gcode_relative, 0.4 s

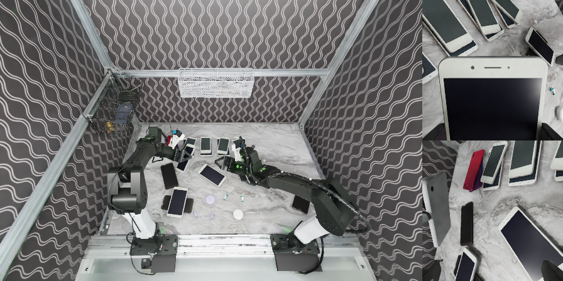R 329 -1 152, 50 68 -54, 17 -69 -71, 89. L 381 189 152, 24 -72 -64, -57 -65 51, 78. Camera -116 61 900, 62 -1 -78, -1 -100 0

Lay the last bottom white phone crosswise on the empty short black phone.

T1 G91 G1 X-1.7 Y15.5 Z-25.5 A-19.7 B1.8 C16.0 S90.2
T2 G91 G1 X-11.7 Y56.1 Z-46.5 A23.5 B-1.7 C-17.3 S37.8
